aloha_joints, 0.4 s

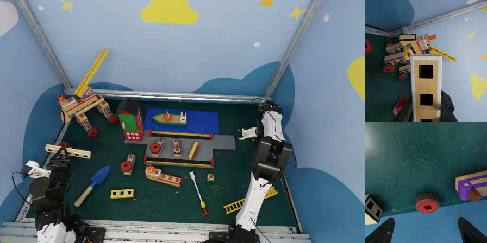R joints -17 130 115 -70 12 -99, 428 -479 77, 1 -23 -97, 99 -15 5, 81. L joints 20 21 7 16 8 -76, 258 376 216, 98 22 4, 2 -26 97, 31. Camera -115 -76 901, 62 -1 -78, 3 -100 3
[0.346, 0.367, 0.119, 0.287, 0.142, -1.323, 0.34, -0.293, 2.262, 2.003, -1.227, 0.213, -1.729, 0.88]

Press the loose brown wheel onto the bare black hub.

[0.346, 0.367, 0.119, 0.287, 0.142, -1.323, 0.00, -0.323, 2.314, 2.057, -1.241, 0.238, -1.861, 0.88]
